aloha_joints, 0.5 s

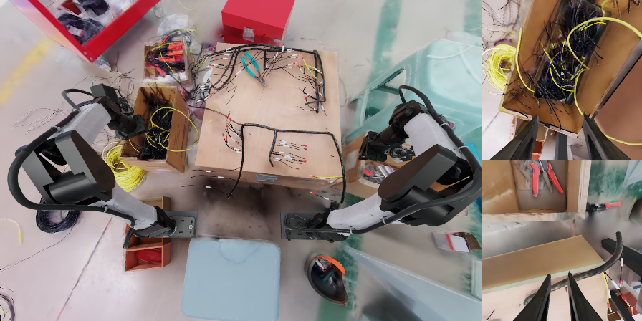R joints -33 108 79 -64 5 76, 271 -464 352, -9 -4 -99, -94 32 8, 20. L joints 22 110 75 -44 0 0, 364 419 330, 18 8 -98, 37 -93 0, 54. Camera 54 -1 1011, 28 0 -96, 1 -100 0
[0.385, 1.923, 1.308, -0.765, 0.004, 0.006, 0.59, -0.577, 1.893, 1.371, -1.115, 0.095, 1.323, 0.22]

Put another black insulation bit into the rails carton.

[0.385, 1.923, 1.308, -0.765, 0.004, 0.006, 0.60, -0.361, 1.765, 1.136, -0.973, 0.003, 1.433, 0.22]
